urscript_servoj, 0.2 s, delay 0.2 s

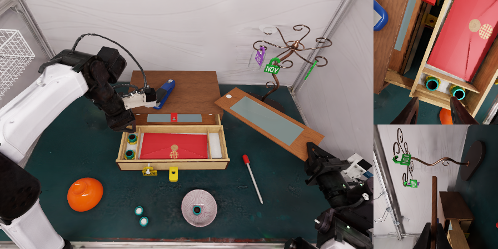R joints -37 33 15 13 -43 84, 266 -365 218, 99 8 -8, -7 -6 -100, 6. L joints -17 106 105 -78 13 48, 353 154 195, 10 -26 -96, -92 -39 1, 40. Camera -20 -4 688, 61 -3 -79, 0 -100 3
servoj([-0.6489, 0.5806, 0.2558, 0.2320, -0.7504, 1.4641]) # right
rq_move(238) # right
servoj([-0.3053, 1.8520, 1.8346, -1.3642, 0.2184, 0.8434]) # left
rq_move(144) # left

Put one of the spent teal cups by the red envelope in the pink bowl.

rq_move(255) # right
servoj([-0.3700, 1.8523, 1.7964, -1.3554, 0.0015, 1.1680]) # left
